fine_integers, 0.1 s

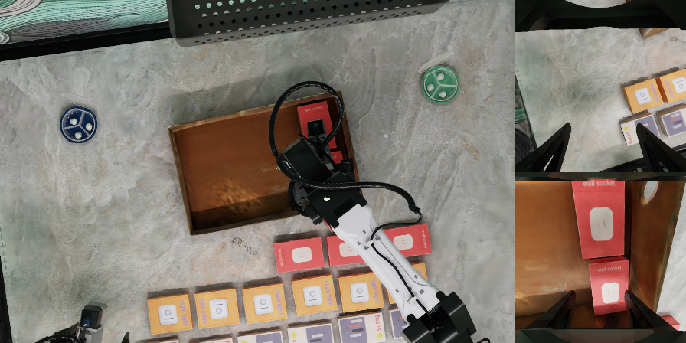R 433 -95 56, 20 -11 -97, 1 -99 11, 68. L 205 344 117, 44 -15 -89, -31 -95 1, 90. Camera 406 35 1273, 4 -1 -100, -14 -99 0
43273,-9495,5579,30132,258,3099,6756,20477,34420,11662,29371,-4615,7210,8978

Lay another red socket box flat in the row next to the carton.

43248,-9898,5347,29918,201,3015,6838,20487,34420,11664,29375,-4627,7236,9054
